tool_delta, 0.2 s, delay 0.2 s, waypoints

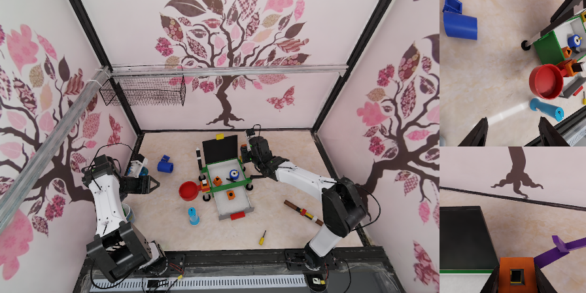R 121 694 569, -25 51 82, 96 2 28, 36. L -285 683 369, 45 79 41, 89 -40 -22, 54. Camera 888, -1 77 64, 100 1 0

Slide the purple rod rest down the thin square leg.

R513497500499503501464 L500500500500500500499
